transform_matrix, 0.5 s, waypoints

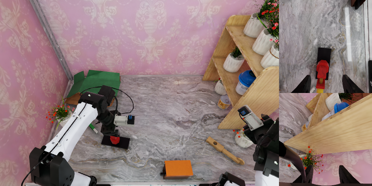R 212 -403 305, 83 -38 -42, 12 -60 79, 46. L 230 168 183, -2 -36 -93, -100 8 -1, 55. Camera -117 69 891, 62 0 -78, 0 -100 0
right matrix: 0.550 0.122 0.826 0.212 0.701 -0.605 -0.377 -0.403 0.453 0.787 -0.418 0.305; gripper: 0.046
left matrix: -0.074 -0.997 -0.022 0.230 -0.929 0.077 -0.363 0.168 0.364 -0.006 -0.931 0.183; gripper: 0.055

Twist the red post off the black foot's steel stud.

right matrix: 0.550 0.123 0.826 0.212 0.701 -0.605 -0.377 -0.403 0.453 0.787 -0.419 0.305; gripper: 0.045
left matrix: -0.148 -0.984 -0.100 0.252 -0.838 0.179 -0.516 0.234 0.526 0.008 -0.851 0.139
